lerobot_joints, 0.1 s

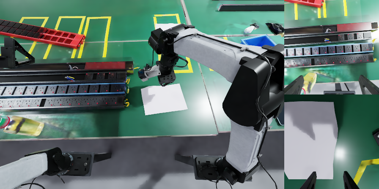R joints 32 127 106 -70 1 -68, 363 -87 69, 0 -1 -100, 99 16 -1, 46. L joints 13 76 97 -84 5 12, 269 355 319, 47 1 -88, -1 -100 -2, 95. Camera 59 1 563, 42 2 -91, 3 -100 -1
{"right_j1.pos": 31.7, "right_j2.pos": 126.9, "right_j3.pos": 106.1, "right_j4.pos": -69.9, "right_j5.pos": 0.7, "right_j6.pos": -68.0, "right_grip.pos": 49, "left_j1.pos": 13.0, "left_j2.pos": 75.7, "left_j3.pos": 97.4, "left_j4.pos": -84.2, "left_j5.pos": 5.4, "left_j6.pos": 12.4, "left_grip.pos": 100}

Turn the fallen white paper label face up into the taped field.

{"right_j1.pos": 32.0, "right_j2.pos": 126.8, "right_j3.pos": 101.7, "right_j4.pos": -65.3, "right_j5.pos": 0.8, "right_j6.pos": -67.6, "right_grip.pos": 48, "left_j1.pos": 13.0, "left_j2.pos": 75.7, "left_j3.pos": 97.4, "left_j4.pos": -84.2, "left_j5.pos": 5.4, "left_j6.pos": 12.4, "left_grip.pos": 100}
